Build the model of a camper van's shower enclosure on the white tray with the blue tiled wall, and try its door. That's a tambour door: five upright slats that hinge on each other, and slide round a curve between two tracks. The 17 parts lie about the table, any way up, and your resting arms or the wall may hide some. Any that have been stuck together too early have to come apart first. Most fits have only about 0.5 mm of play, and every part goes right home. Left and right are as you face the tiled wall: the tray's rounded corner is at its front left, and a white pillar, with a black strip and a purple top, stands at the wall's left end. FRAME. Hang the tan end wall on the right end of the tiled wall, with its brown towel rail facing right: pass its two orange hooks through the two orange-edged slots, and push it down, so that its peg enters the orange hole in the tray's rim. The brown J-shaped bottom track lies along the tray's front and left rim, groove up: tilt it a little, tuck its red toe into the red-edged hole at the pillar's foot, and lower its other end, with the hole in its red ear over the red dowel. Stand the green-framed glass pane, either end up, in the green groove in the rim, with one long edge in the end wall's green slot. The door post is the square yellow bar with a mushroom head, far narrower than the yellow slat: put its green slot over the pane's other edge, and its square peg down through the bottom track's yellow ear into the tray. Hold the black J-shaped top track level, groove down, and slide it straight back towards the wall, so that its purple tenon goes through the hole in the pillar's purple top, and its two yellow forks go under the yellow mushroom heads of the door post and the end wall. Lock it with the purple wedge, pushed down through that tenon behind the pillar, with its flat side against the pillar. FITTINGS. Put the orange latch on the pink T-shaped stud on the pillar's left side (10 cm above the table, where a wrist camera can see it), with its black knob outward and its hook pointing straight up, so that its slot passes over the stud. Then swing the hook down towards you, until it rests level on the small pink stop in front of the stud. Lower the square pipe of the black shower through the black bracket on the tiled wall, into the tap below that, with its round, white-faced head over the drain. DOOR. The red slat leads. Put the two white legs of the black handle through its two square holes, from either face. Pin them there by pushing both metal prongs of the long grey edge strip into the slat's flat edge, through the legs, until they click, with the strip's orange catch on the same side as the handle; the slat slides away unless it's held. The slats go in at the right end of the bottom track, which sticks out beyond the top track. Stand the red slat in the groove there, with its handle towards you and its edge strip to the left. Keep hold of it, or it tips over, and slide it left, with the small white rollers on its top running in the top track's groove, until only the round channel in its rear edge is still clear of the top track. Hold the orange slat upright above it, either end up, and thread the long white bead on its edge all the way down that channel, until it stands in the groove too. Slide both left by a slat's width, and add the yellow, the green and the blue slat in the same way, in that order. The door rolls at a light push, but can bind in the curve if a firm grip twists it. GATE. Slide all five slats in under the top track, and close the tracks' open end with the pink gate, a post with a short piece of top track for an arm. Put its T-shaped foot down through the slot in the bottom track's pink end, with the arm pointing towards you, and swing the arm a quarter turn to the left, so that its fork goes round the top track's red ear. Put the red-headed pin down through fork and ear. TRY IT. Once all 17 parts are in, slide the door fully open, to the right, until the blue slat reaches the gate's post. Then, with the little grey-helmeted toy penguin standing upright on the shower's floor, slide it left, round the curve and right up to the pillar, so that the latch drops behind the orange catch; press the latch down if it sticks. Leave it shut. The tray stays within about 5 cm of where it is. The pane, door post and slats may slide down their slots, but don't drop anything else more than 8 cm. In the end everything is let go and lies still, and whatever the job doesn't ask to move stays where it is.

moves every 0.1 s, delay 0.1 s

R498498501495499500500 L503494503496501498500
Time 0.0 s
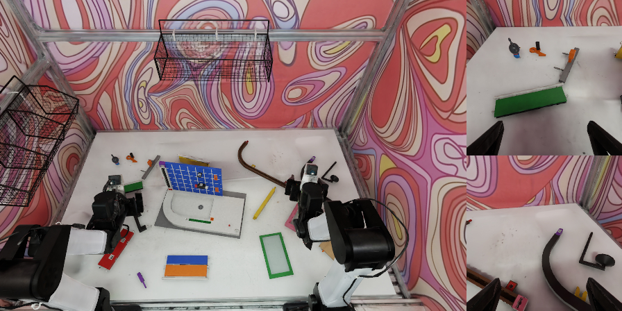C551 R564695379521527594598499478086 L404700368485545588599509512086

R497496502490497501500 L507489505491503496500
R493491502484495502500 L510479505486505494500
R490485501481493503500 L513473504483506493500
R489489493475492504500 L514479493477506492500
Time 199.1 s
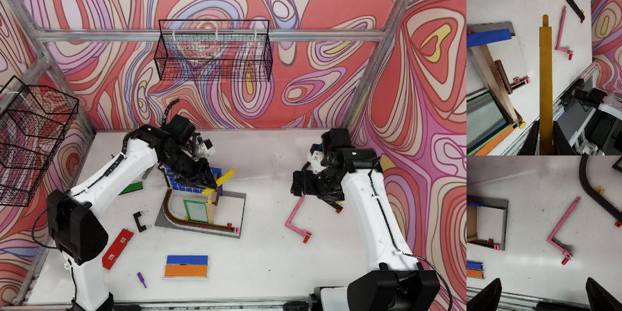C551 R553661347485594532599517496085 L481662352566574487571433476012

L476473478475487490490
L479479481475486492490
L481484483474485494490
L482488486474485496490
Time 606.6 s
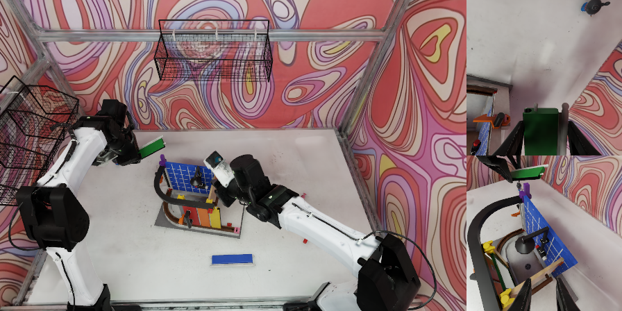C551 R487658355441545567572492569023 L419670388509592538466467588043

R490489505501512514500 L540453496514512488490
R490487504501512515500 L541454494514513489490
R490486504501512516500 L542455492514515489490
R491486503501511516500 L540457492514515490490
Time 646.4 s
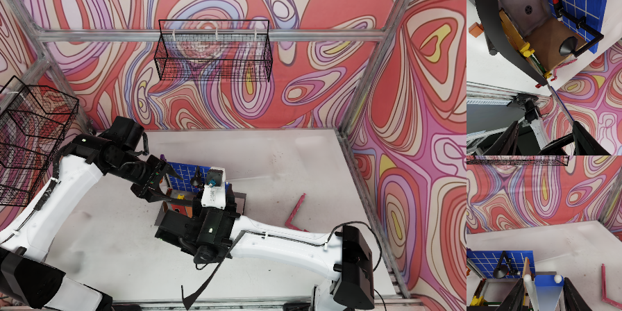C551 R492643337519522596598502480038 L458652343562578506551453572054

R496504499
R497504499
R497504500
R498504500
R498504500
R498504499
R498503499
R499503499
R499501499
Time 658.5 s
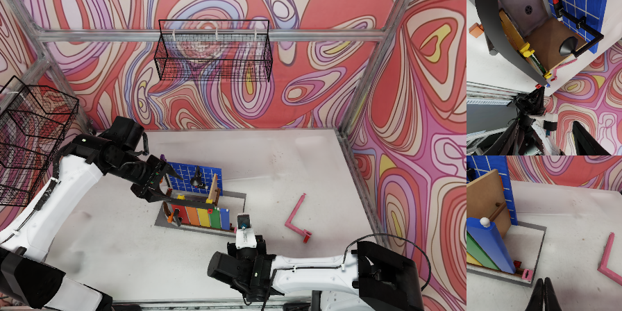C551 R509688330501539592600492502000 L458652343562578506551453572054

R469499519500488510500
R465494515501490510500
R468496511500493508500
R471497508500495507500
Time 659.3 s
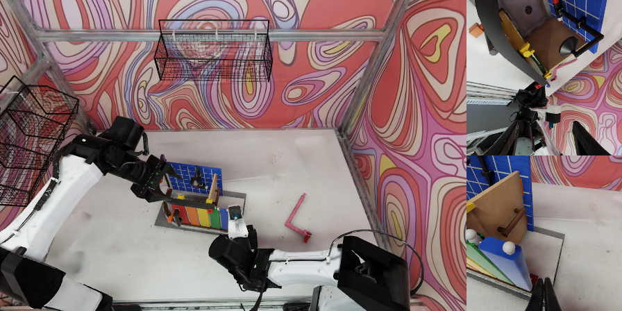C551 R501688335492538592599496510000 L458652343562578506551453572054

R479496504499498506500
R479497504499498506500
R479497503499498506500
R479498503499498506500
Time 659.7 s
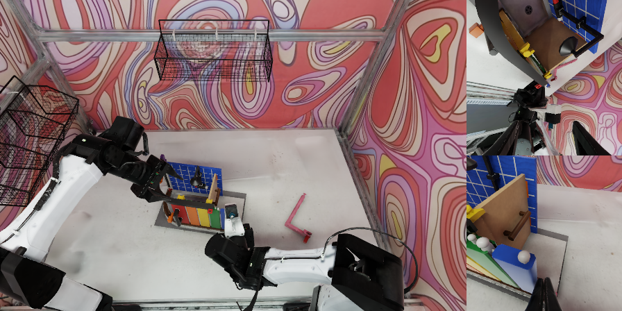C551 R498688336491538592599496511000 L458652343562578506551453572054

R480497503499498506500
R483497503499498506500
R485497502499498506500
R486497502499498506500
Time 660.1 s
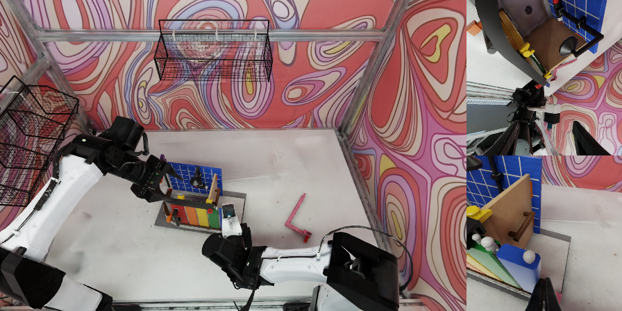C551 R497688336491538592599496511000 L458652343562578506551453572054

R486497502499498506500
R486497502499498506500
R487497502499498506500
R490498501499499505500
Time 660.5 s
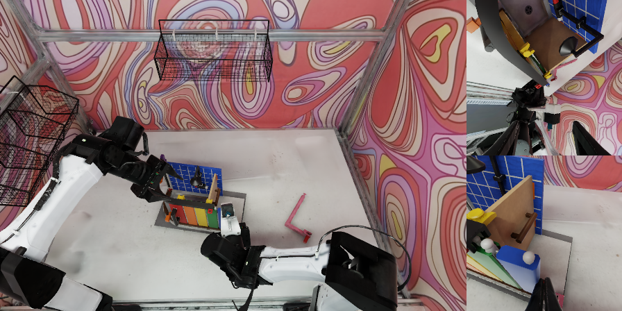C551 R495688337490538592599499512000 L458652343562578506551453572054

R493499500499499504500
R497500500
hold
hold
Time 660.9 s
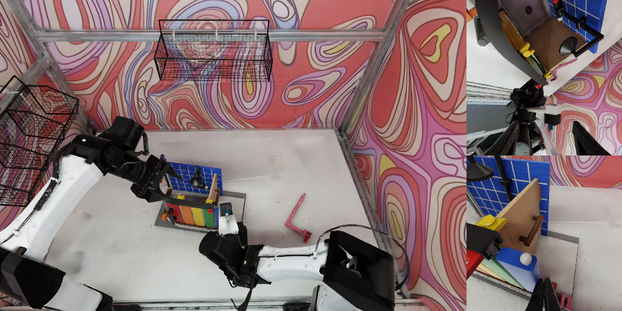C551 R493687337488538591599502513000 L458652343562578506551453572054

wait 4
R498501500
R495501501
R492501502
R489500502
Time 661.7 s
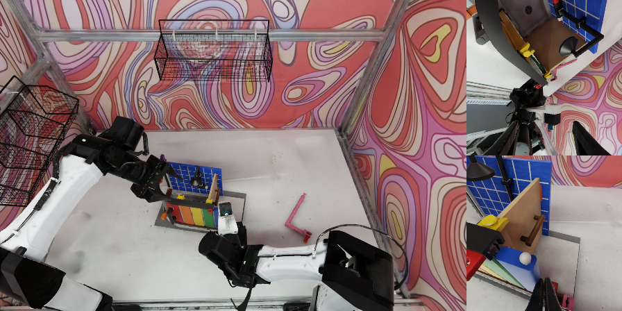C551 R493688337488539591599502513000 L458652343562578506551453572054

R489499502
R489499501
R490499501
R490500501
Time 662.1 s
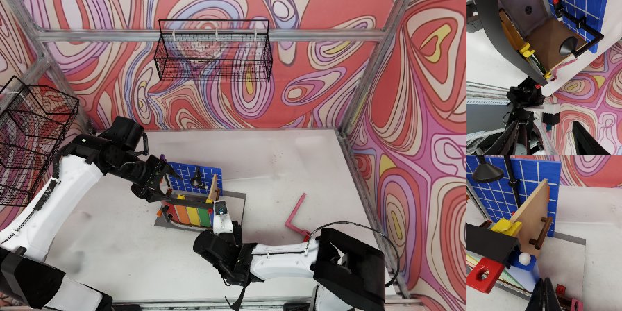C551 R489688338487539591599503513000 L458652343562578506551453572054

R494500501
R494500501
R494500501
R495501501
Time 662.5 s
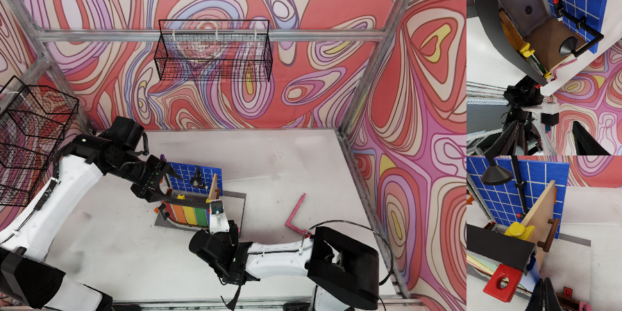C551 R486687338487539591599503513000 L458652343562578506551453572054

R498501500
hold
hold
hold
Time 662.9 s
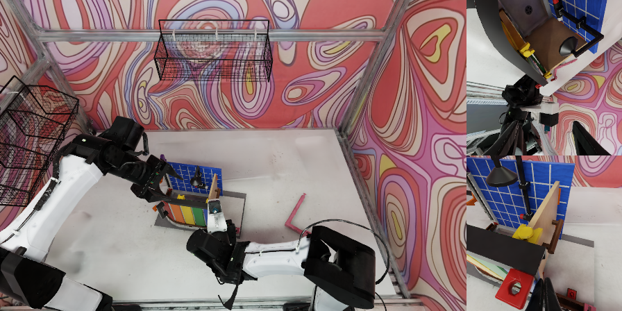C551 R485687338486539591599503513000 L458652343562578506551453572054

hold
hold
R502501500
R502501500
hold
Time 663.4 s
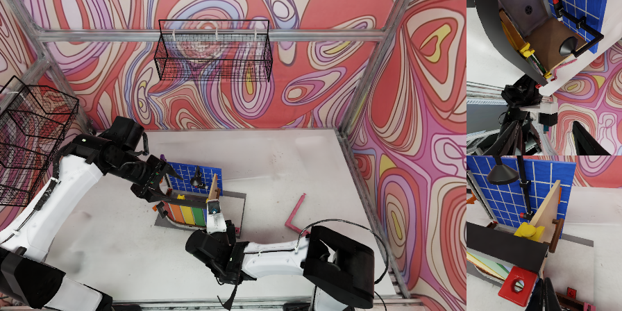C551 R485688338487539591599502513000 L458652343562578506551453572054

hold
hold
hold
hold
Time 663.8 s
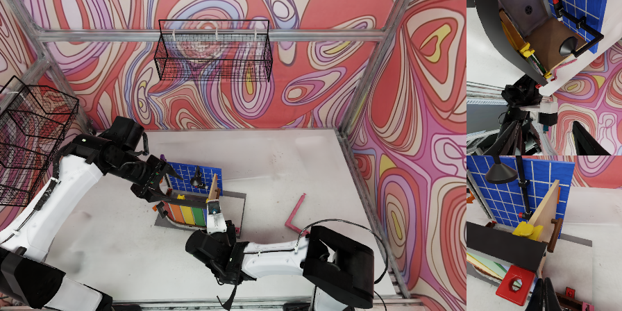C551 R486688338488539591599502513000 L458652343562578506551453572054

hold
R508500494
R515500488
R527503488498500495514
R537504492496500489507
R539507500493499484506
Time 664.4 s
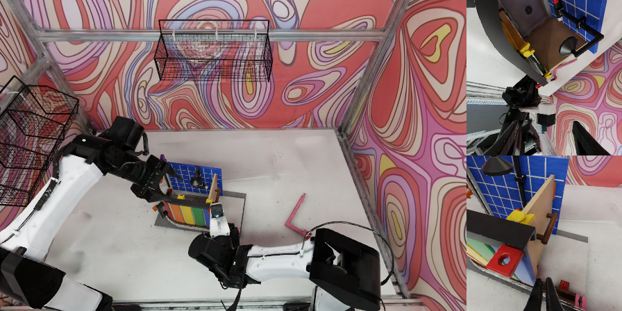C551 R491688335489540591599498513008 L458652343562578506551453572054

R539512505491498479500
R539517507488497475500
R537519505485495473500
R534518503484493474506
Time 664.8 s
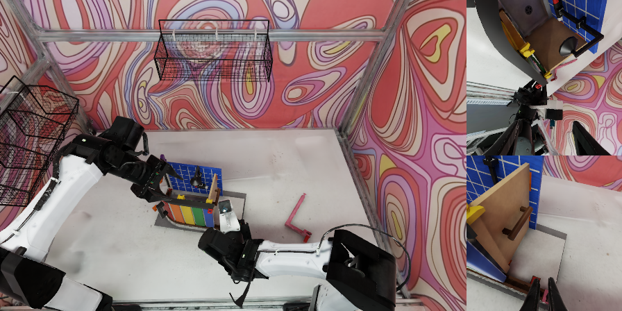C551 R501691338499548588597479513007 L458652343562578506551453572054

R530513504483492476506
R527510502483491478506
R525509501482490479500
R525509499481489480505
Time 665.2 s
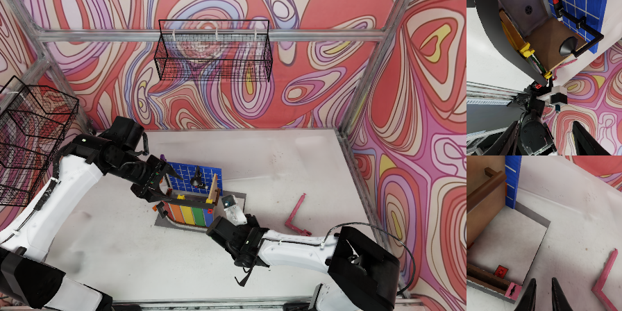C551 R509694341508560580589460521015 L458652343562578506551453572054

R527508499479489481500
R528508498478489482506
R529507496476488483500
R530508494475488485506
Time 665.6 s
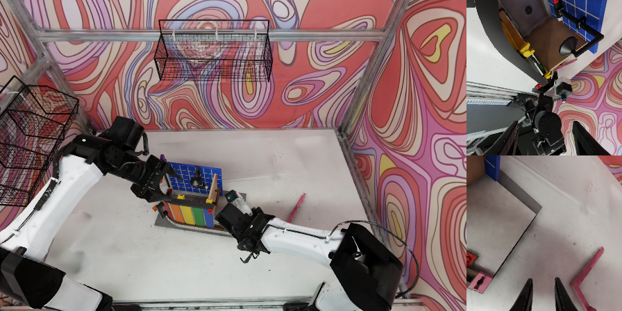C551 R518695344516572567578449536023 L458652343562578506551453572054

R531508492473488487500
R532508490472488489506
R532508489471487490500
R533508487470487492507
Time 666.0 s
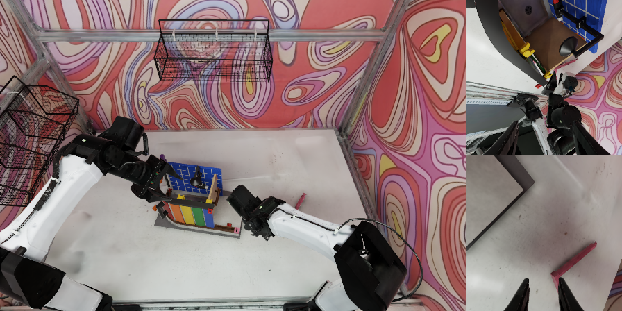C551 R527694346521582553571450549029 L458652343562578506551453572054

R533508485469487494505
R533507483468487498500
R533505482468487500500
R532505480468487504500
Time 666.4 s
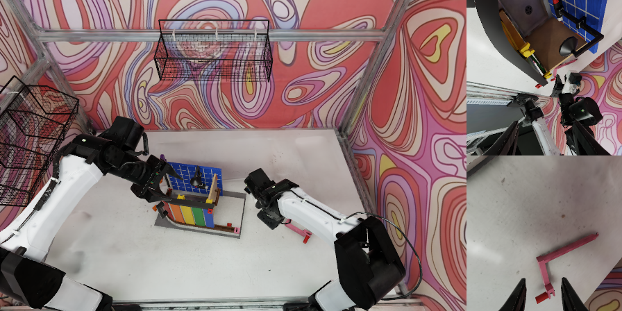C551 R538694347523592533566461565034 L458652343562578506551453572054

R528505478471487506500
R520505478475488507500
R513508478479490507500
R507510481483491507500
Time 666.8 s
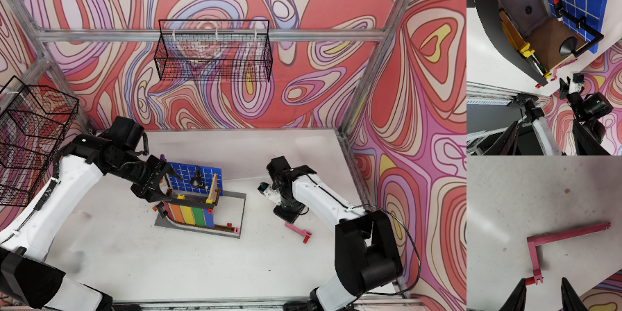C551 R548695346519597513561478576034 L458652343562578506551453572054

R506511483486493507500
R505509485488495507500
R504509486489496507500
R504509486490497507500
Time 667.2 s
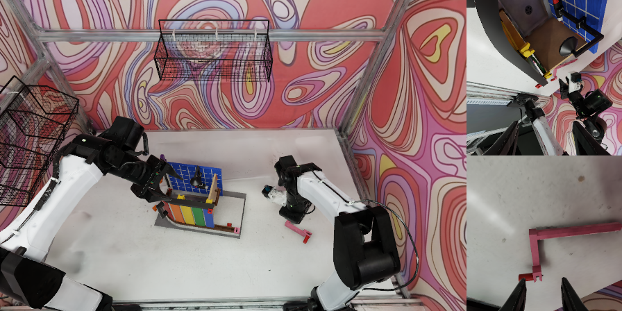C551 R551697345516598507559485579034 L458652343562578506551453572054

R504508486490497507500
R504508486490497506500
R501507486491497506500
R499506487492498505500
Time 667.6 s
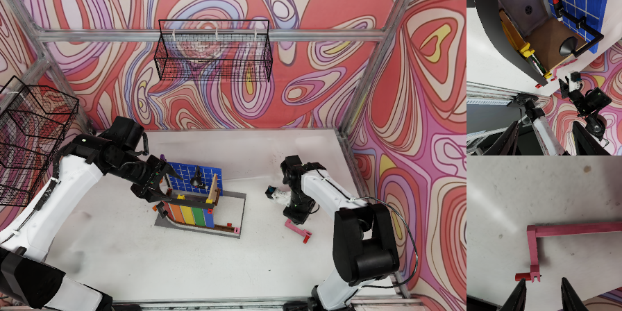C551 R553699345514599503559489580034 L458652343562578506551453572054

R497503487493498505500
R497503488494499505500
R497503488494499505500
R497503488494499504500
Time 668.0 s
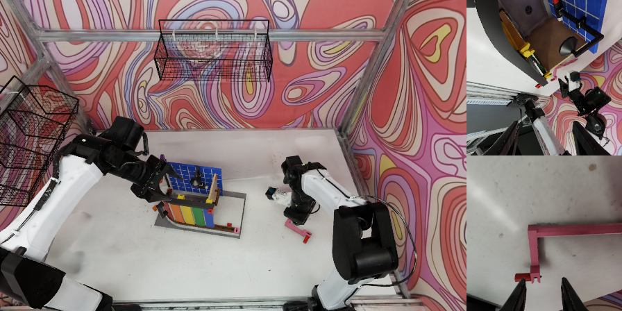C551 R553699344512599502558491581034 L458652343562578506551453572054

R498502489495499503500
R498502491496499502500
R499502493497500501500
R500502495
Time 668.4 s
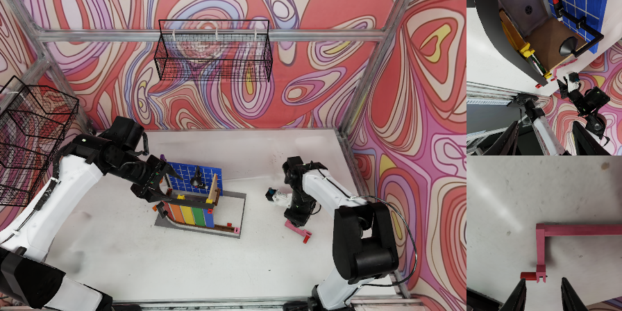C551 R552699342510600499557496582034 L458652343562578506551453572054

R501502497
R501501498
hold
hold
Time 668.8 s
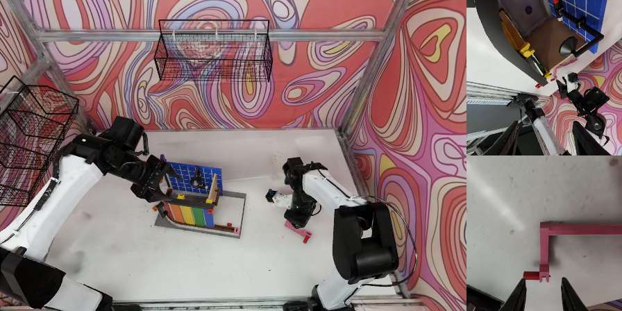C551 R553700341510599497557497582034 L458652343562578506551453572054

hold
R501511500
R502521500
R502520501
R501519507
R500515511505500501500
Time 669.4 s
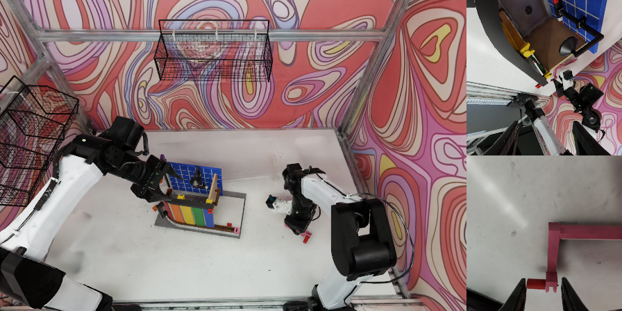C551 R553706339510599494558499582034 L458652343562578506551453572054

R500516510505499501500
R500513509504499501500
R500510509504499501500
R499509510504499501500
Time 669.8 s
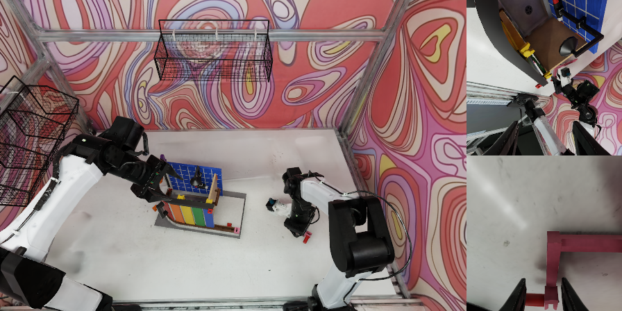C551 R554710339510599494558499582034 L458652343562578506551453572054

R500509508504499500500
R499510507503499500500
R499507507503499500500
R499506508503499500500
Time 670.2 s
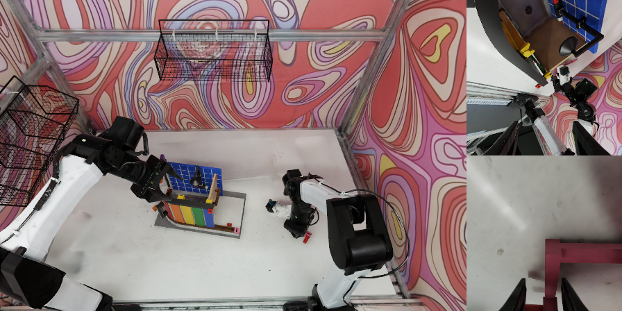C551 R554713339510599494558499582034 L458652343562578506551453572054

R500506508503499500500
R500505507503499500500
R500503506503499500500
R500503506503500500500
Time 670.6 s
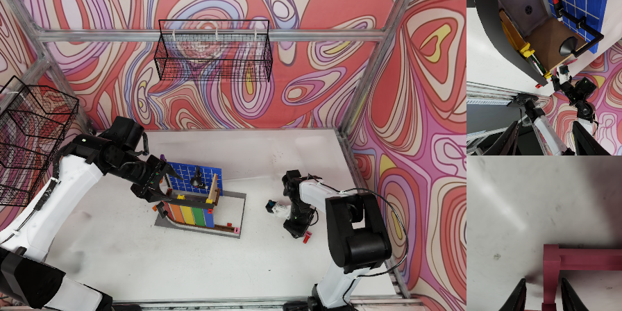C551 R554713340510599495558499582034 L458652343562578506551453572054

R500503506503500500500
R500503506503500500500
R500503506503500500500
R500503506503499500500
R500503506503500500500
R500504506503500500500
R500503506503499500500
R500503506503499500500
R500503506503500500500
R500503506503500500500
R500503506503499500466
R500503506503500500466
R499503504502500501486
R499503503502499501490
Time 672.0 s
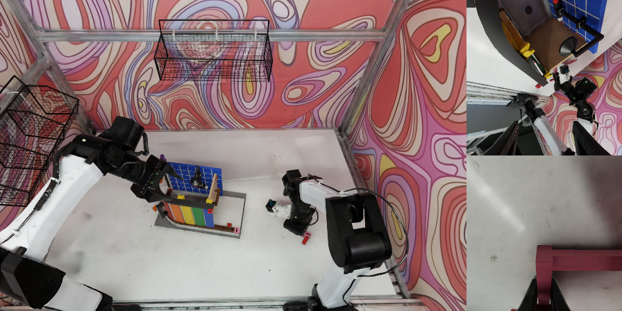C551 R554713340510599496558497582011 L458652343562578506551453572054

R499503503502499501490
R499503503502499501490
R499499503
R499495503
R499487503
R499480503
R499472503
R499465505
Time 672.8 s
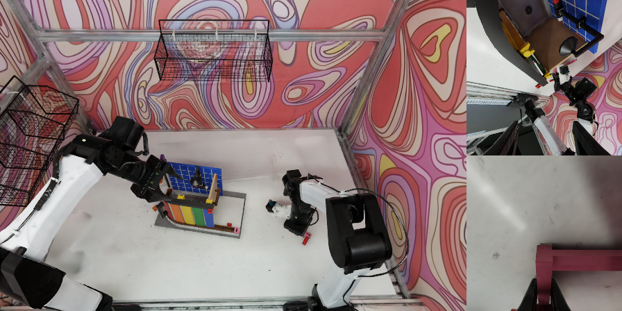C551 R554712339510599494557499582011 L458652343562578506551453572054

R499470506503500501490
R499479504
R500487502
R500489503
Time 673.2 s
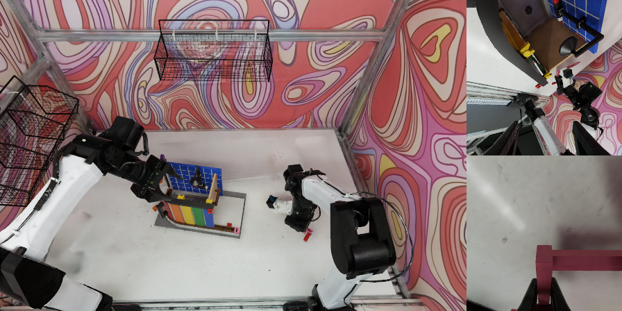C551 R554707340510599495557498582011 L458652343562578506551453572054

R499490505
R499490506503500500490
R499491506503500500490
R499493504
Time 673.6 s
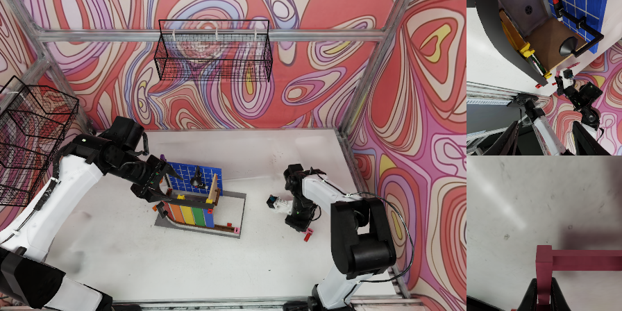C551 R554705340510599496558498582011 L458652343562578506551453572054

R499496502
hold
hold
hold
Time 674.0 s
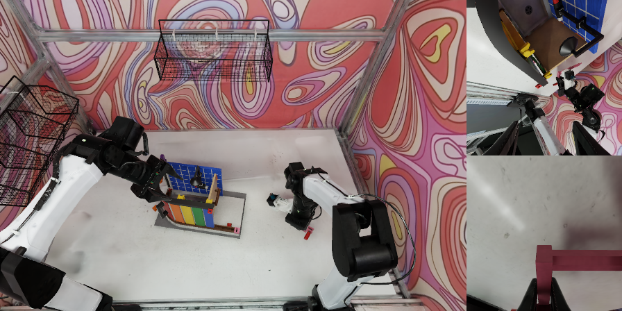C551 R554704341510599497558497582011 L458652343562578506551453572054

hold
R495496503504503502490
R489492505507506505490
R482488507512511509490
R476487509514514512490
R473491509514515515490
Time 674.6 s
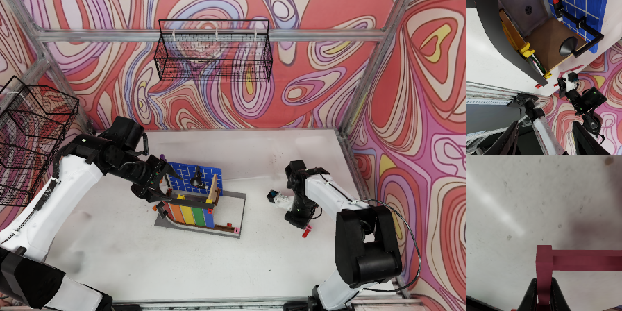C551 R551699342503600508565492575011 L458652343562578506551453572054

R471495509512516517490
R470499509511516519490
R468498510511516520490
R467497511511515522490
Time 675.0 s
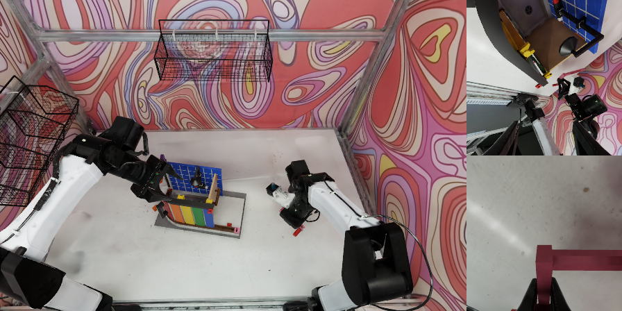C551 R545697342491598516576496565011 L458652343562578506551453572054

R466495513511515523490
R466494513511514524490
R465493513510514525490
R465492513510512526490
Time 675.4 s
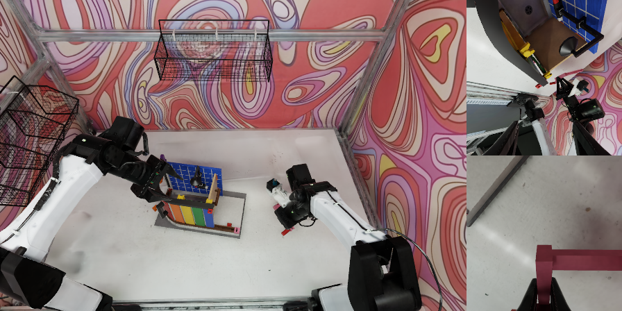C551 R537696343474592528585509552011 L458652343562578506551453572054

R464490514510512527490
R464488514509510528490
R463485513509509529490
R463482513509507529490
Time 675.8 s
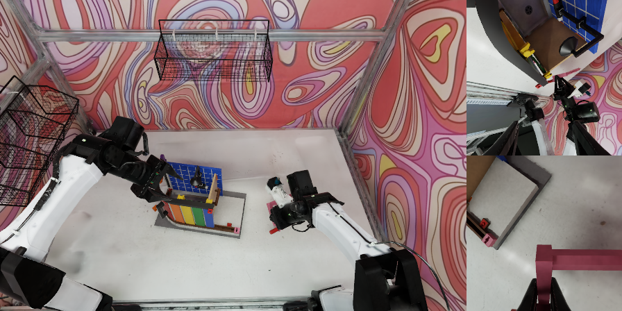C551 R530694344457583536587526543011 L458652343562578506551453572054

R463480511508506530490
R463478509508504531490
R464476508507503531490
R464473505507501531490
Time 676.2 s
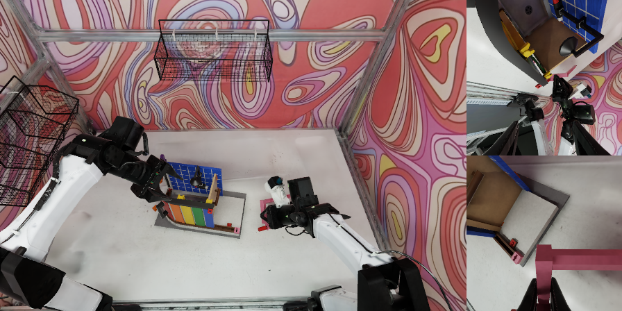C551 R523692344441569542580547537011 L458652343562578506551453572054

R465469504507500531490
R466467501507498532490
R468467498506497532490
R470465495505495531490
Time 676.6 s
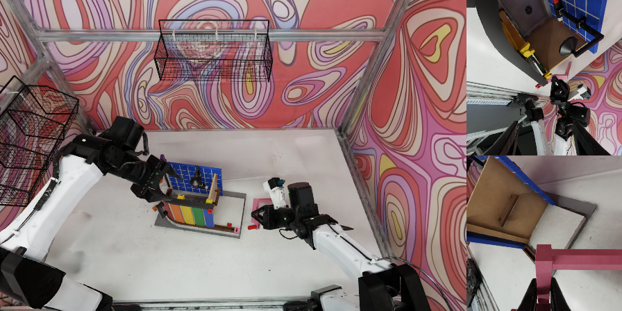C551 R517688343427554543568564535011 L458652343562578506551453572054

R472462493503494531490
R474459492501493530490
R477458490499492529490
R479460488495491527490
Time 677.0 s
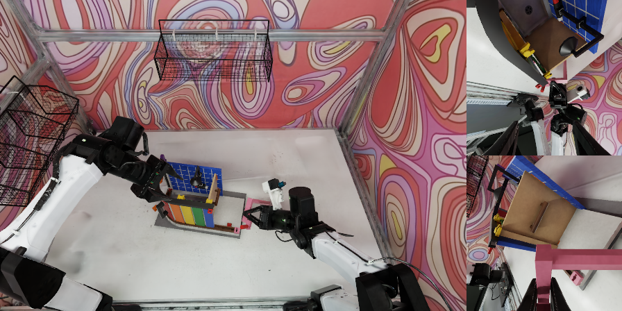C551 R511682340415535539548581532011 L458652343562578506551453572054

R482463485493490525490
R484467483490489523490
R486471481488488521490
R487474480486487519490
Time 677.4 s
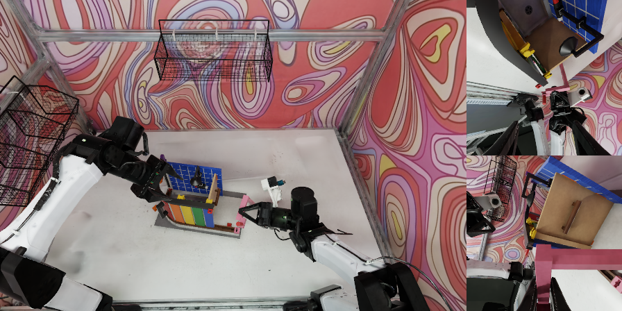C551 R508675338407520530527593523011 L458652343562578506551453572054

R489476479486486517490
R490479477486485515490
R492482477487486513490
R493485480491487510490
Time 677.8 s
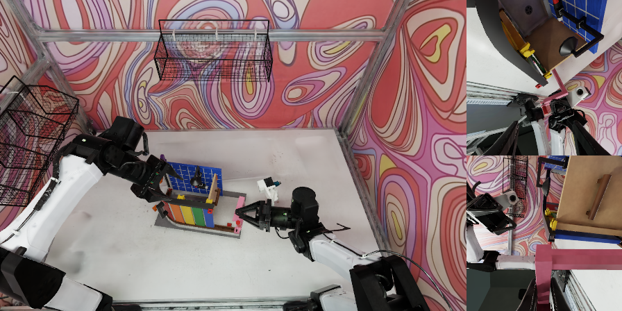C551 R505670333402510515511599505011 L458652343562578506551453572054

R495491482493489508490
R496496485495490507490
R497499487497493505490
R498501489501495504490
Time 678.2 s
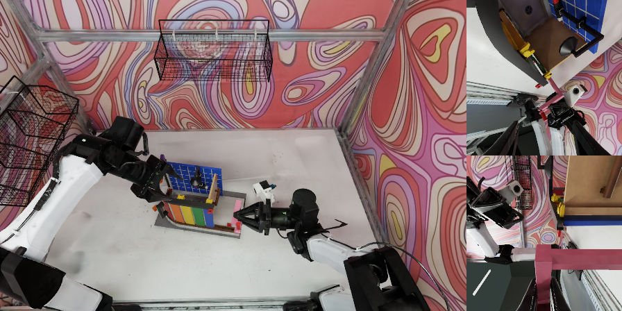C551 R504670331401506508506600494011 L458652343562578506551453572054

R499500491504496503490
R499504494506497503490
R499504495505498502490
R499502495506498502490
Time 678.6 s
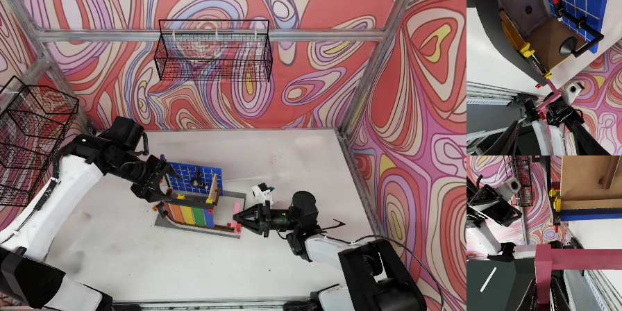C551 R504671330400506506505600492011 L458652343562578506551453572054

R499498494506498502490
R499498495506499502490
R500499495506499502490
R500499495506499502490
